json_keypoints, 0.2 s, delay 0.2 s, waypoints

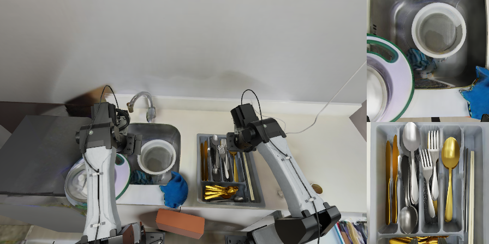R 320 -143 254, 37 -1 -93, 0 -100 2, 18. L 274 277 293, 43 -1 -90, 0 -100 1, 92. Camera -69 72 877, 63 0 -78, 3 -100 3
{"right": {"points": [275.6, -141.2, 365.0, 320.4, -123.9, 253.4, 320.4, -162.1, 254.0]}, "left": {"points": [222.2, 277.9, 401.5, 273.6, 220.5, 293.7, 273.9, 332.7, 292.5]}}

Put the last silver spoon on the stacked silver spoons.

{"right": {"points": [270.3, -147.0, 379.5, 319.3, -129.1, 269.8, 318.8, -166.4, 269.9]}, "left": {"points": [222.2, 277.9, 401.7, 273.8, 220.6, 294.0, 274.1, 332.8, 292.9]}}
